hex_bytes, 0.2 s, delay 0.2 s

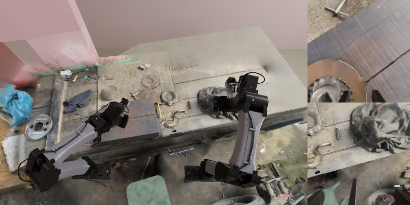R 322 676 359, 3 90 44, 100 0 -6, 92. L -174 840 374, 25 81 53, 90 0 -43, 30. Camera 976, -1 87 48, 100 1 0

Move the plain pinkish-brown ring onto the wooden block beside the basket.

800800800800800800000A758197F48408627C4B12
